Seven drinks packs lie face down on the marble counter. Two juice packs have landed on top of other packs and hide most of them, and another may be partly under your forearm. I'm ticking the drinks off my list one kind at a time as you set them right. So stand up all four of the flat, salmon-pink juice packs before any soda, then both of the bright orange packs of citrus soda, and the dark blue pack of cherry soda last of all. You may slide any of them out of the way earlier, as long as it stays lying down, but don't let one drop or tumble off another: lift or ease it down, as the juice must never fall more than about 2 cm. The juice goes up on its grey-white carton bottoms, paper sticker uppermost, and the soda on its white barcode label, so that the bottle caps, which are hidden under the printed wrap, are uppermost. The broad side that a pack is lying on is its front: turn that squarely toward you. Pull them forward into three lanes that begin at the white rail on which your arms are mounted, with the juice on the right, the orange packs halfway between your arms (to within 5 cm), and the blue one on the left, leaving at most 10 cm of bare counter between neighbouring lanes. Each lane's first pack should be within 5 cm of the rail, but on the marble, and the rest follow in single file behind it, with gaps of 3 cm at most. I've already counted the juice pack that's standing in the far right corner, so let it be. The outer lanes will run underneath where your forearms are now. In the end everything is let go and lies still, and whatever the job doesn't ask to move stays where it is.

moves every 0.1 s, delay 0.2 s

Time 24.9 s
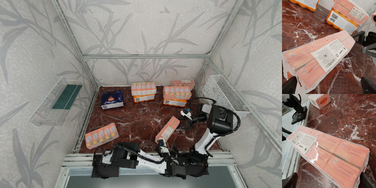C550 R573699338410543491510539591093 L545696306522534591587450498094

R492484460480492502500 L510490504502498491500
R492484460479491502500 L510490504502498491500
R492484460479492502500 L510490504502498491500
R492483460479492502500 L510490504502498491500
R492484460479492501500 L510490504502498491500
R492484460479492501500 L510490504502498491500
R490488473483494499500 L503497504499500493500
R488492487487496497500 L496504504496502495500
R494492498492498496500 L490507498495504497500
R501492509498500496500 L485508492494504501500
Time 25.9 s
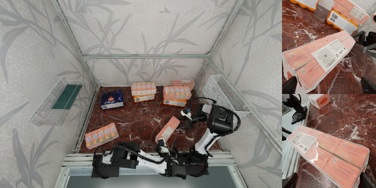C550 R573698338410543491510540591093 L545696306522534591587450497094

R511488513497504494500 L479499490493503502500
R518484516495508492500 L472489490493501501500
R517482511486515486500 L457480504489498500500
R515480505479521481500 L446476516486495500500
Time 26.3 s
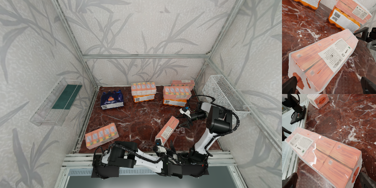C550 R572696343412546491511540591093 L540697306523536590586449498094

R508478499473525475500 L437476528482493501500
R506478500471528471500 L433477534480492502500
R501483498470531470500 L431482533479493503500
R499487497469534470500 L431486529479495505500
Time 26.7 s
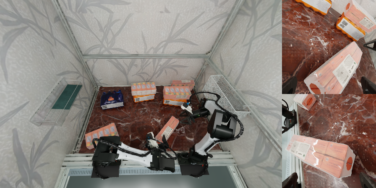C550 R575690345419559498534550580093 L525686312519545587583446509094

R498492496470537472500 L432490524482496505500
R499494497472539472500 L433492521484497505500
R498498496474541474500 L433494517487498504500
R497499496477542474500 L434494516489498503500
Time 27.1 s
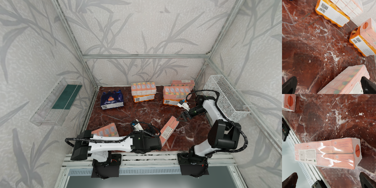C550 R571685342436577496565557550093 L503676325510557582578445529094

R495501495479543475500 L434493514492497502500
R493502494481544475500 L434493513495496501500
R491505493483546475500 L434493510498495501500
R489507492485548475500 L434492509501494501500
